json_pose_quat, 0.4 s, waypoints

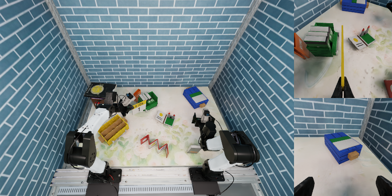R 356 -346 131, 97 -21 -15, -19 -98 11, 92. L 378 149 191, 43 -70 -58, -84 -55 4, 4. Camera -130 60 895, 65 -1 -76, -1 -100 1
{"right": {"position": [0.356, -0.346, 0.131], "rotation": [0.105, 0.758, -0.035, 0.643], "gripper": 0.092}, "left": {"position": [0.378, 0.149, 0.191], "rotation": [0.235, 0.786, -0.414, 0.396], "gripper": 0.004}}

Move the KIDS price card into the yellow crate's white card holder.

{"left": {"position": [0.233, 0.245, 0.181], "rotation": [0.169, 0.844, -0.363, 0.357], "gripper": 0.000}}
